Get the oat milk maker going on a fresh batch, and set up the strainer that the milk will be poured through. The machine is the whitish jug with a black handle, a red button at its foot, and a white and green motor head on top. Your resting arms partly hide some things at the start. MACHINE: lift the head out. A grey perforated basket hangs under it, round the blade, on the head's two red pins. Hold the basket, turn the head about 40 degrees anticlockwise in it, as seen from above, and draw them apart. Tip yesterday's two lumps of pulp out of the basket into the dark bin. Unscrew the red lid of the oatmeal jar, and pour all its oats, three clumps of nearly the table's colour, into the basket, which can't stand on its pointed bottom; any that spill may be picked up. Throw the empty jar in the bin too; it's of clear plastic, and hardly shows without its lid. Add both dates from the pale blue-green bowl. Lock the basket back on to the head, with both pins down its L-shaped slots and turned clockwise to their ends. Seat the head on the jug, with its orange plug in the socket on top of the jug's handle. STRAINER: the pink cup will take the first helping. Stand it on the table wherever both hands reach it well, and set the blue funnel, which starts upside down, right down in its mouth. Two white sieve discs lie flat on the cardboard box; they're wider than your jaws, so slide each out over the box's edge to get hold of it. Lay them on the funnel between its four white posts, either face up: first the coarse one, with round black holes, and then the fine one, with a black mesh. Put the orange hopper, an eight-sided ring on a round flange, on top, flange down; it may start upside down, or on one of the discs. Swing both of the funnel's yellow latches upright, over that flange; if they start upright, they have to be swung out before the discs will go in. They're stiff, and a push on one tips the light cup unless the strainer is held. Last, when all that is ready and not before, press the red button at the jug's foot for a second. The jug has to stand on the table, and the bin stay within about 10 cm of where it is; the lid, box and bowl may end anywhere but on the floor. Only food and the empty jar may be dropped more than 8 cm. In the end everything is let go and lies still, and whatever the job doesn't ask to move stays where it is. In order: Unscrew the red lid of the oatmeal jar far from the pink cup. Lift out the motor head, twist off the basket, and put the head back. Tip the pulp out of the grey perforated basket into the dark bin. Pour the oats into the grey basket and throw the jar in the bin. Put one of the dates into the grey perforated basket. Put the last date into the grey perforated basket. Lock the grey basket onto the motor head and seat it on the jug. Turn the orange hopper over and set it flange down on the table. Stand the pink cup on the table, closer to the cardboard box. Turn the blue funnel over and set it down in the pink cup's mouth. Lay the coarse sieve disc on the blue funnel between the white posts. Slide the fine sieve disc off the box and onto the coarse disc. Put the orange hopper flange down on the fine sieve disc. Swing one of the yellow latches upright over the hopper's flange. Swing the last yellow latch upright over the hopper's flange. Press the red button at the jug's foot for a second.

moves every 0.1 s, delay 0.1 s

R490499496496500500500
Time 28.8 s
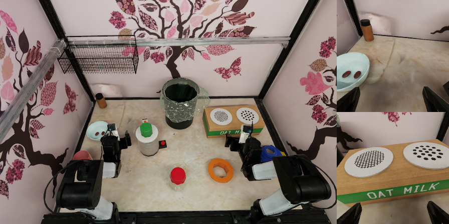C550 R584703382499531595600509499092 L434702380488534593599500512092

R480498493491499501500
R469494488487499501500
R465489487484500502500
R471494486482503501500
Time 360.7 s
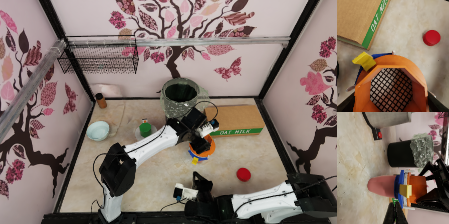C550 R525701323480533592508407535000 L540685357555581520536499407080

R501503500 L498507497
R501503500 L498507497
R501503500 L498507497
R501503500 L498507497
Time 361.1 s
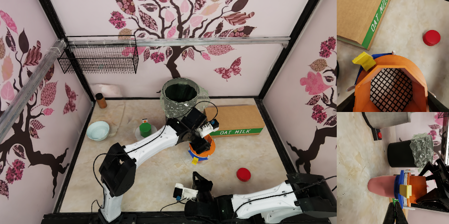C550 R525701323479532592509407535000 L540685357555581520536499407080

R501503500 L498507497
R501502500 L498507497
R501502500 L498507497
R501502500 L498507497
R501502500 L498507497
L498507497
L498507497
L498507497
L498507497
R500503504 L498507497
R500504509 L498507497
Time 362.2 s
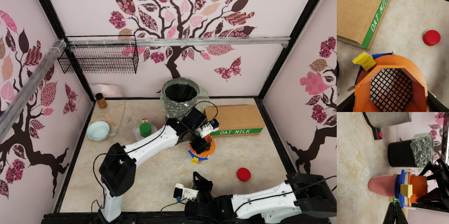C550 R525701323480533592509407535000 L540685357555581520536499407080

R498507517 L498507497
R495506523 L498507497
R491504524 L498507497
R488501521500497501500 L498507497
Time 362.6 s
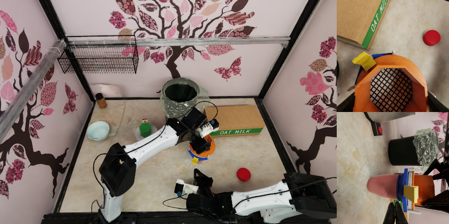C550 R527704329482533593509407535000 L540685357555581520536499407080

R487492514500496501500 L498507497
R489486508500496501500 L498507497
R491482504500496501500 L498507497
R493476503501497502500 L498507497
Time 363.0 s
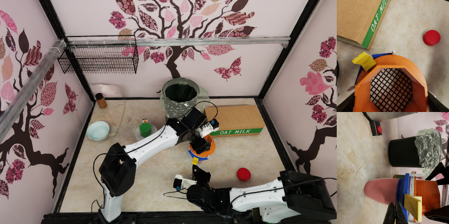C550 R525705333481534592507407536000 L540685357555581520536499407080

R494473504 L498507497
R494473504 L498507497
R497478507 L498507497
R499482510 L498507497
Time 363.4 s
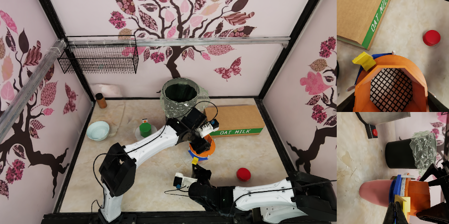C550 R525701333479534592508407536000 L540685357555581520536499407080

R501483514 L498507497
R502483516502501502500 L498507497
R502483514503501503500 L498507497
R502482513503502504500 L498507496
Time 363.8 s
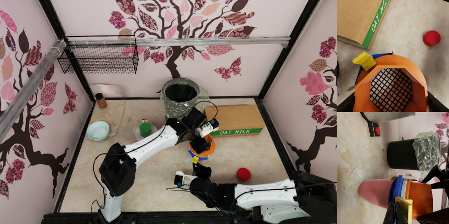C550 R526701336479537590504408539000 L540685357555581520536499407080

R503482514504502505500 L498507496
R504482515504502506500 L497507496
R504481514505503506500 L497508496
R505481513505503505500 L496508496499501503490
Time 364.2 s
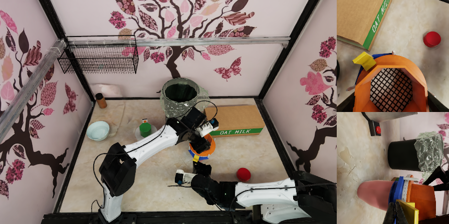C550 R526702338478539589503409540000 L540685358556581521536499407080

R505480514505503505500 L496508495499501503490
R505480513505504506500 L496508495499501503490
R504479512505504506500 L495508495498501503490
R503478510506504506500 L494508494498501504490
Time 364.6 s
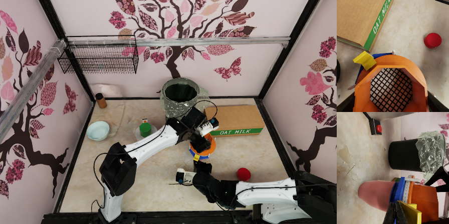C550 R527703339477540589502409541000 L541685359556580521537499407080

R503478509506504506500 L494508493498501504490
R503478509506504506500 L495507494498501503490
R503478509506505507500 L495507494498501503490
R503479509506505506500 L495507494499501503490
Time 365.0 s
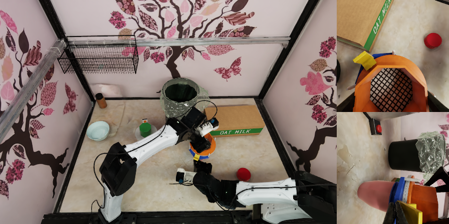C550 R527703339477540589501409541000 L541685359556580521537499407080

R502480508506505506500 L495507494498501503490
R502480507505505507500 L494507494498501503490
R501480506505504507500 L494507493498501504490
R500481505505504507500 L494508492497501504490
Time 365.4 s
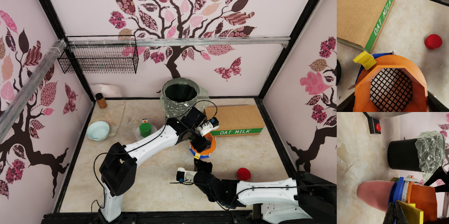C550 R528702340477539589502408540000 L541685359557579522537499407080

R501486505504504505500 L494507492497501504490
R500498502 L494507492497501504490
R500506500499501496500 L494507492497501504490
R501507500498501496500 L494507492497501504490
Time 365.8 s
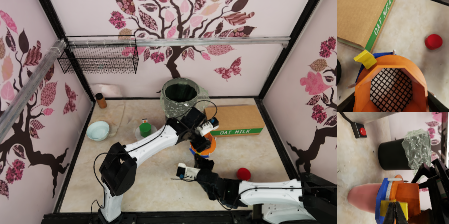C550 R527695342477532592512407535000 L541685359557579522537499407080

R501507499498501496500 L494507492497501504490
R498508494498501495500 L497504497497501504514
R495508489498501495500 L500501502497501504512
R492509479498500495500 L500501502498501504511
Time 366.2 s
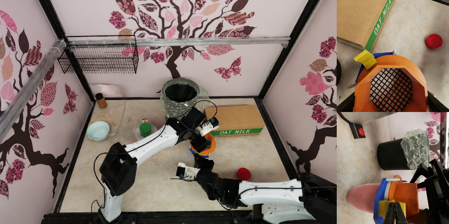C550 R527694342478530593513407533000 L540686359555581520537498407085

R487515468496497494500 L504489507
R486514460495495494500 L502480505503500497500
R490518457493495491500 L502473506504500497500
R493523463492495488500 L500461505504499496500
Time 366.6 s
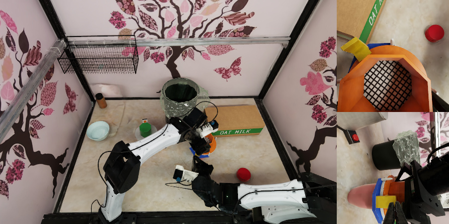C550 R524689335480525595519406529000 L539689358551585516536496407090

R494526470492495485500 L499451505505499495500
R488533488491494482500 L495442506506498494500
R481540502490493479500 L490436507507497492500
R475544513490491478500 L482437508508495491500
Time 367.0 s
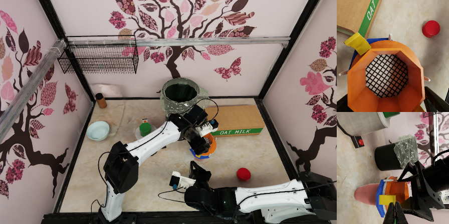C550 R520688330481527595517406530000 L537684355547587512536494407090

R469544519490488479500 L475437508509493490500
R464543520489485481500 L472435508511492489500
R467536509489484485500 L481444508511494489500
R466536509490482486500 L478451508510492490500
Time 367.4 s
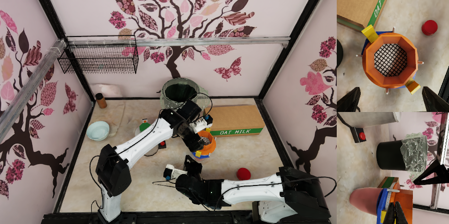C550 R517694341488531594506405532000 L529676355547587514540494409090

R464537511490481486500 L472456509510490491500
R462543519490482484500 L463455509510488491500
R466541512490483485500 L470452511511490490500
R465541511490481486500 L470450511513489490500
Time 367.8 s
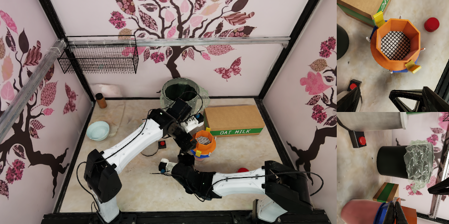C550 R512698350487533593498406533000 L520673353546587517546493412090

R464541512490480487500 L467454509512489490500
R462545519491480486500 L460457507512487491500
R467544511491481487500 L467458509512489491500
R466545509491480487500 L468458508513489491500
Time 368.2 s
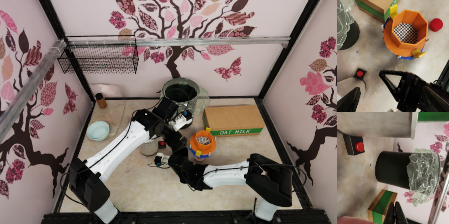C550 R507702360485535593491406533000 L509668352546586522554493416090

R464545511491479488500 L466461507513488492500
R461547518491479487500 L458463505513486493500
R468544512491481489500 L467464503512489493500
R471540506491482490500 L467467499511490494500
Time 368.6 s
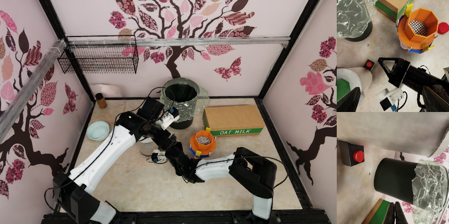C550 R502707369481536591482407533000 L497664352545584530563494422090

R472537502491483491500 L465472497510489494500
R469541501491482491500 L457472499511487494500
R473543496490483491500 L466470501512489494500
R478542489489484491500 L468469500514489494500
